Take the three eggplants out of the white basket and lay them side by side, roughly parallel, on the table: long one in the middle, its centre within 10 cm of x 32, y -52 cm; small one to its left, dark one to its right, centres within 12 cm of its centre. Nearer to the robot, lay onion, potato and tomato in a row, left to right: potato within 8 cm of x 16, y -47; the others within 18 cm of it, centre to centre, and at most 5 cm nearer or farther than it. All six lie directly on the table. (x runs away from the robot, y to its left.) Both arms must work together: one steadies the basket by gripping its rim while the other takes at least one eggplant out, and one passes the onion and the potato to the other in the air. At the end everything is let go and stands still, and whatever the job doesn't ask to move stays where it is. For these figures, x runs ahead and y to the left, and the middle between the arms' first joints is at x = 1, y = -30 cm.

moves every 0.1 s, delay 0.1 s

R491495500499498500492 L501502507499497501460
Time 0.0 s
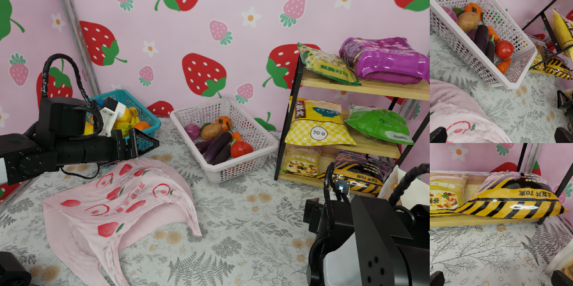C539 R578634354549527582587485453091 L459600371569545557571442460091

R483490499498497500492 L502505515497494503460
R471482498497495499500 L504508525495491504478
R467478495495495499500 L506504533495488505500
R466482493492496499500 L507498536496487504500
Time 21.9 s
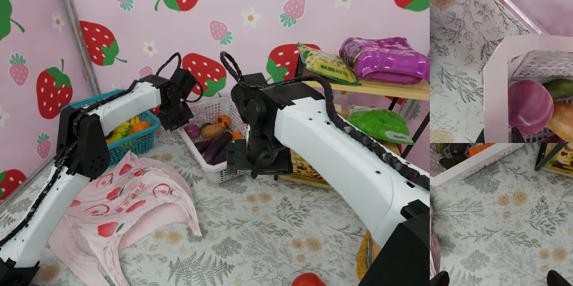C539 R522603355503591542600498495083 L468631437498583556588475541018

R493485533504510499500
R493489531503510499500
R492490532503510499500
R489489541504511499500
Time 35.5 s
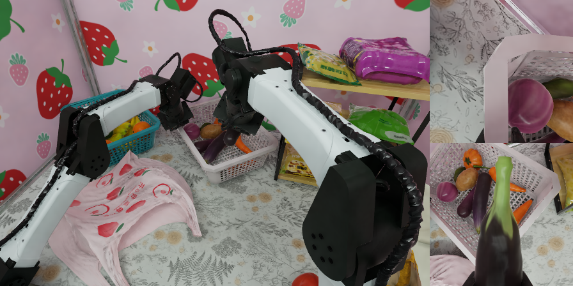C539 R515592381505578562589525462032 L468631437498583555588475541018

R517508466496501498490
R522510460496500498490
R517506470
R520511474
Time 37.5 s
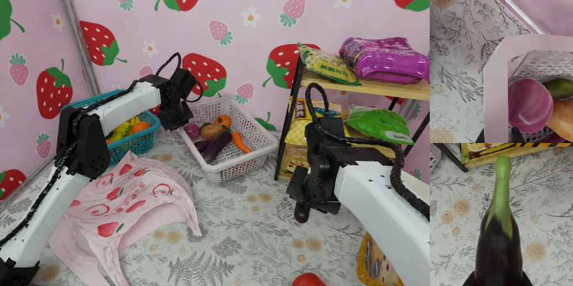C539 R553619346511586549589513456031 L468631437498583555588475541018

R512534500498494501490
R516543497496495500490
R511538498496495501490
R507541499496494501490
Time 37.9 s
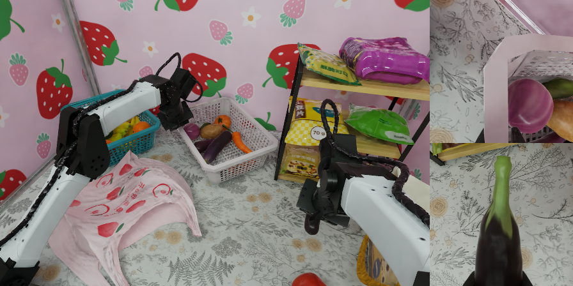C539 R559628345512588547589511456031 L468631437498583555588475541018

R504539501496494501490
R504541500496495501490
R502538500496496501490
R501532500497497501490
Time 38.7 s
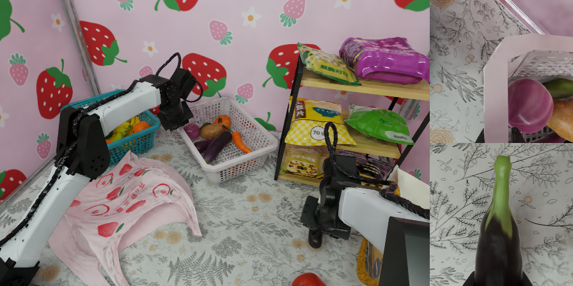C539 R563642345512589544591508459031 L468631437498583555588475541018

R495524496497498502490
R495524495497498502490
R495523496498498502490
R495522495498498502490
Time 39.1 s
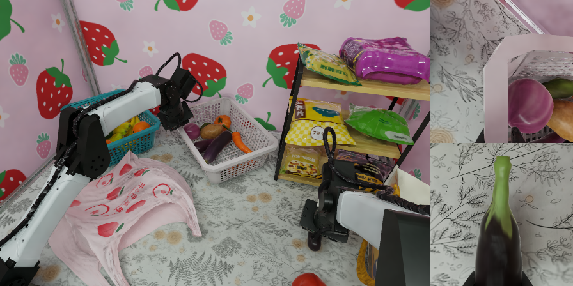C539 R564645345512589544591508459031 L468631437498583555588475541018

R495519495497498502490
R495515496497498502490
R495514495497498502490
R495513495497498502490
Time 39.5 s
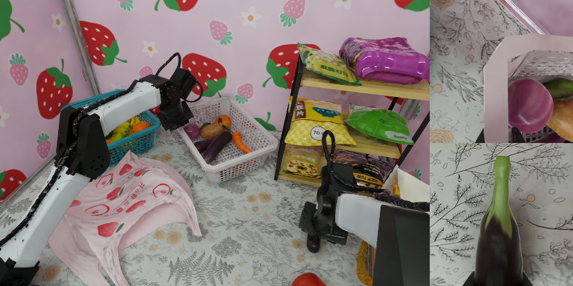C539 R564647345512589544591508459031 L468631437498583555588475541018

R495513495497498502490
R495512495497498503490
R496508496498498502490
R497504498
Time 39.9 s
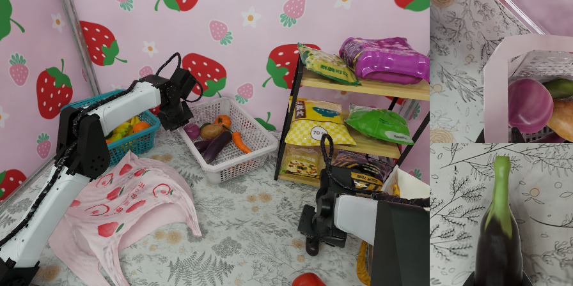C539 R563649344511590542591508460031 L468631437498583555588475541018

hold
hold
hold
hold
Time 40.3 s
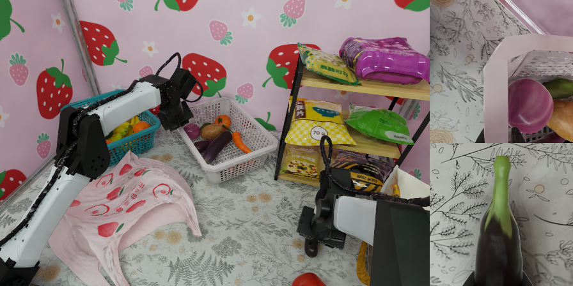C539 R562650344510590542592509461031 L468631437498583555588475541018

R501500500500500500514
R500500499500500500513
R500500499500500500510
hold
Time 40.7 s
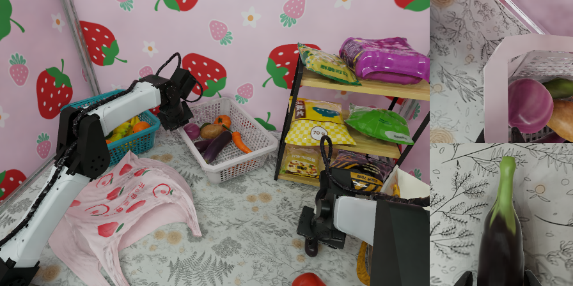C539 R562650344509590542592509461043 L468631437498583555588475541018

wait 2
R501490499
R502480497
R498459498501501500500
R494440502
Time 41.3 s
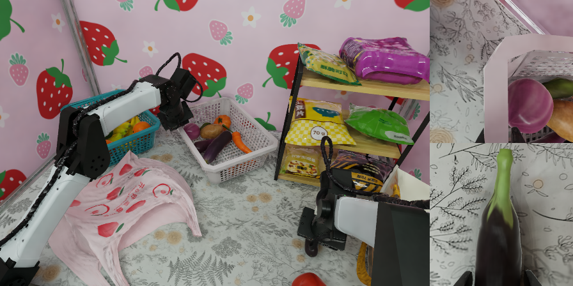C539 R562649343509591541592508461043 L468631437498583555588475541018

R481432513505502501500
R469438517504503502500
R459450519501504503500
R459456521500507502500
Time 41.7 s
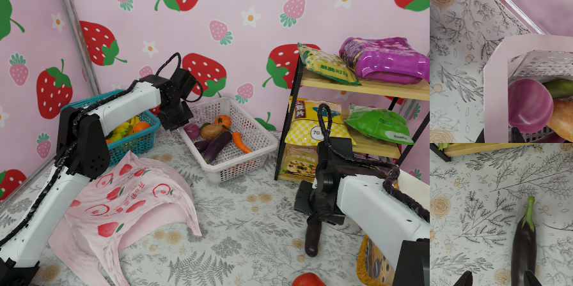C539 R555629349507587549592513464043 L468631437498583555588475541018

R461459526501509501500
R462463529502510501500
R468470528502511501500
R473474527502511500500
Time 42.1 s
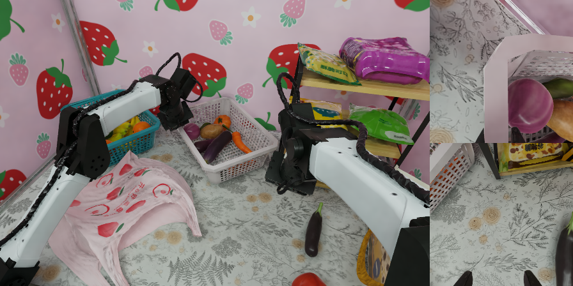C539 R539616360505586551592516464043 L468631437498583555588475541018

R477477525503510500500
R487483517502509499500
R486485519503508499500
R483485523503507499500
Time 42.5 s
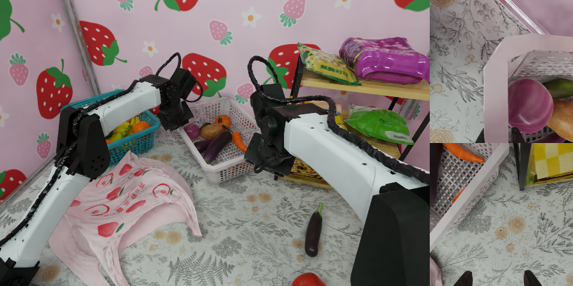C539 R531611367506585553590518460043 L468631437498583555588475541018

R476483530504506499500
R482486523504506499500
R484489523504506499500
R484491526504507499500
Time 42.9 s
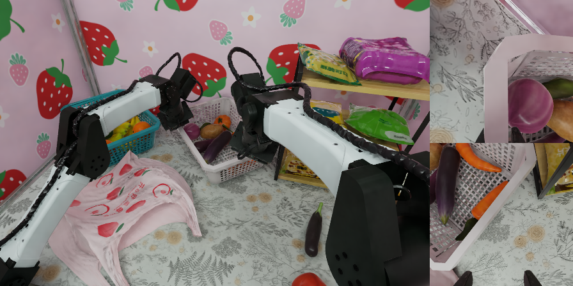C539 R523609375507583555589520459043 L468631437498583555588475541018

R477491534505506500500
R483493525504506500500
R485497524504506499500
R485499528505506499500
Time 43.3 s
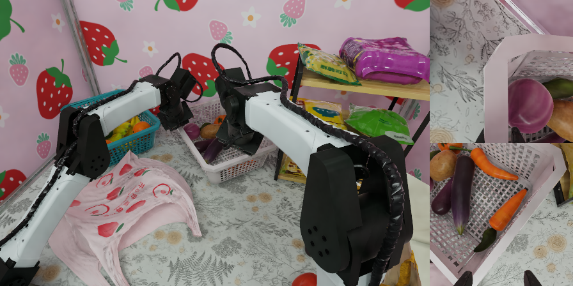C539 R516609384507582556588521458043 L468631437498583555588475541018

R480500536506506499500
R484500527505505499500
R487504528505506500500
R488505530507506500500
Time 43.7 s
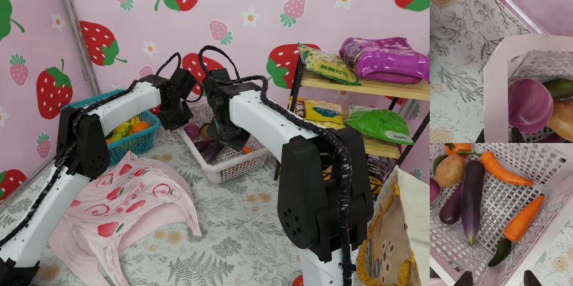C539 R510613392508582557587522456043 L468631437498583555588475541018

R485508538508506500500
R488506529507505500500
R489508527507505500500
R492505525508505501500
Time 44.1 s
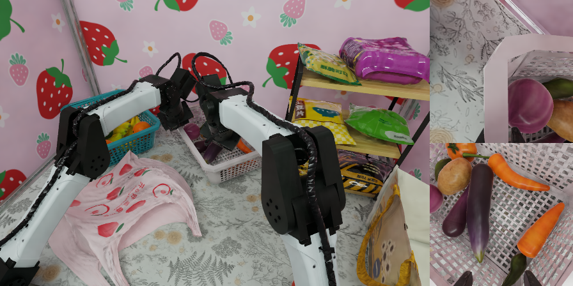C539 R506619400509581558586523455043 L468631437498583555588475541018

R492504528509505501500
R492505526508505500500
R493503523507505500500
R495497518507504500500
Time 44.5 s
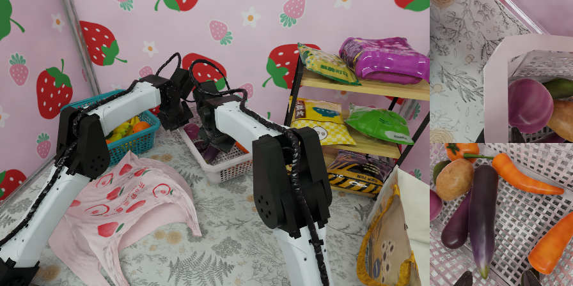C539 R504625406510580560585524454044 L468631437498583555588475541018

R496495515507504500500
R497494514507504500500
R496496514506504500500
R496498514505504500500
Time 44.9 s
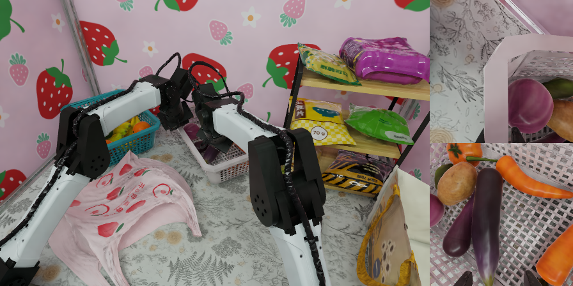C539 R503627409510578561585526453044 L468631437498583555588475541018

R496498514505504500500
R497497513506503500500
R498495512506503500500
R498493510505503500500
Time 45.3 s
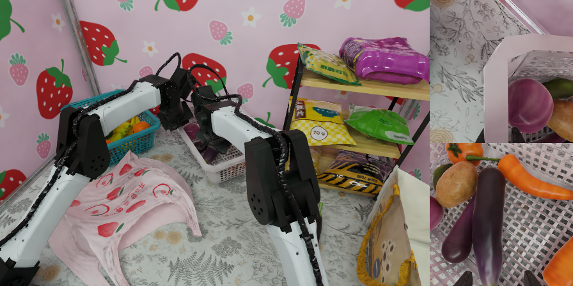C539 R502629411510578562584527453044 L468631437498583555588475541018

R499494508504503499500
R499494507504503499500
R500493506504503499500
R500492506504503499500
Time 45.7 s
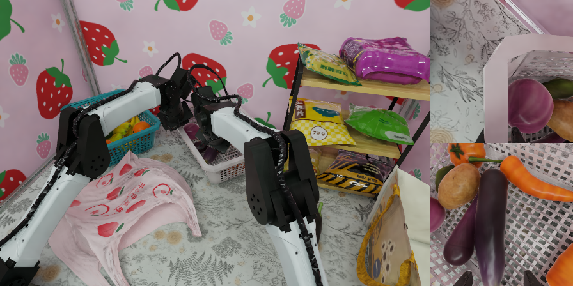C539 R502629412510577563584527453044 L468631437498583555588475541018

R499493505504503499500
R499495504503502500500
R499498502
hold
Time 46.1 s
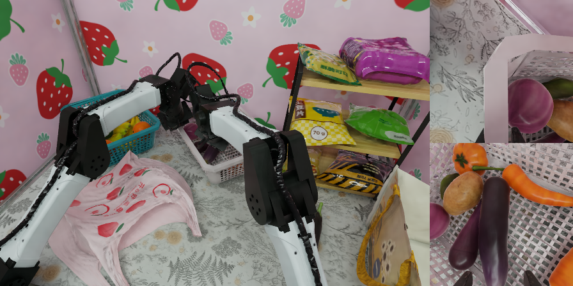C539 R502627413512575565583528452044 L468631437498583555588475541018

hold
hold
hold
R500506506500500499516
R500511511501500499516
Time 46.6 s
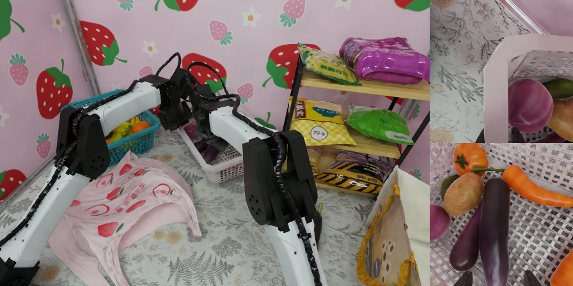C539 R502627413512575565583528452047 L468631437498583555588475541018

R501521520502500498508
R503529525502500497500
R502527526502499497500
R505523525502499498500
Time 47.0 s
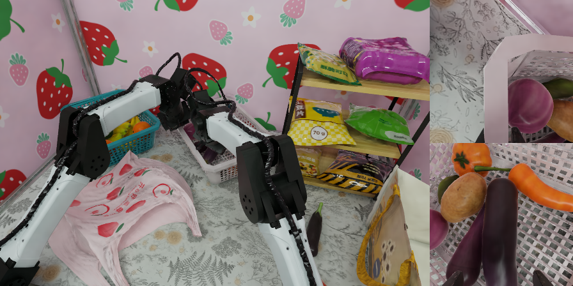C539 R500635419513574566583529452059 L468631437498583555588475541018

R508517522
R508514519
R507513516
R505511512
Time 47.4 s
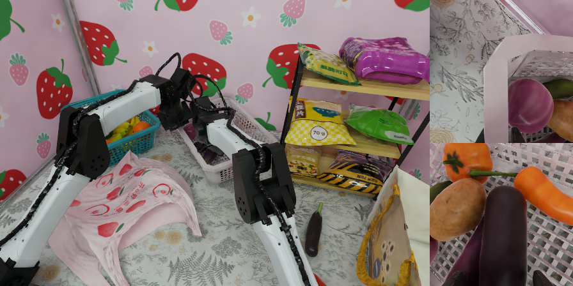C539 R501641426514572568583530452059 L468631437498583555588475541018

R505509506498498498500
R504509504497498498500
R504510502497498498500
R504510503497498498500
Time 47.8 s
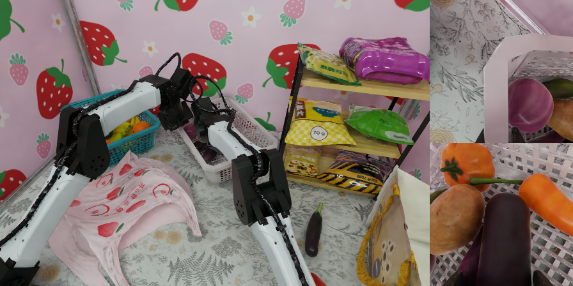C539 R501643430514571569583530453059 L468631437498583555588475541018

R505512502496498498500
R506512503496498498500
R506511500496498498500
R505510497495498498500
